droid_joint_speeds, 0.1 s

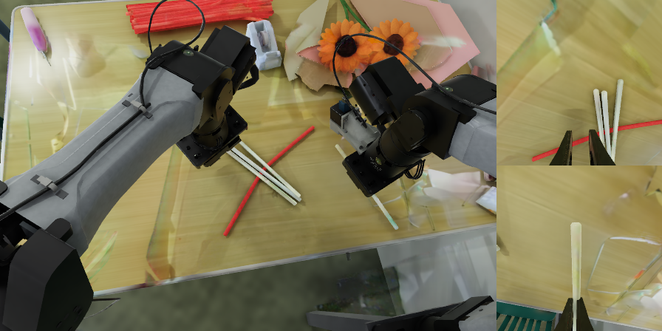R joints 17 92 64 -60 4 -5, 271 -241 73, 4 -6 -100, 37 -93 7, 5. L joints -39 131 114 -65 4 -70, 361 -2 61, 6 -14 -99, 51 -85 15, 18. Camera 119 36 621, 34 -14 -93, -18 -98 9

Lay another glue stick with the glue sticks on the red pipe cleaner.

[0.80, 0.55, 0.75, -0.24, 0.15, 0.24, 1.00, 0.60, 0.05, 0.16, -0.43, -0.04, 2.08, 0.73]
